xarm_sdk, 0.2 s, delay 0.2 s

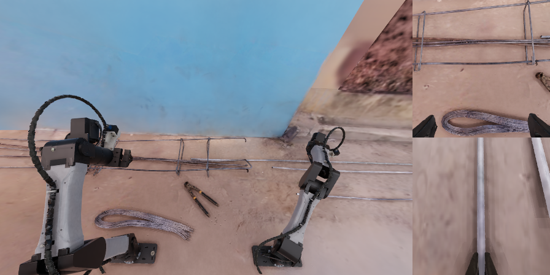R 479 -692 12, 9 -63 -77, -99 1 -13, 8. L 277 351 300, 48 1 -88, -2 -100 -2, 93. Camera -53 12 828, 65 -1 -76, 2 -100 2
right.set_servo_cartesian([478.6, -691.9, 11.6, -170.7, -38.5, -96.3])
right.set_gripper_position(76)
left.set_servo_cartesian([277.3, 350.6, 299.7, -178.6, -28.7, -1.9])
left.set_gripper_position(850)

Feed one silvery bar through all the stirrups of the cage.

right.set_servo_cartesian([486.6, -616.0, 35.4, -169.4, -25.8, -96.5])
right.set_gripper_position(0)
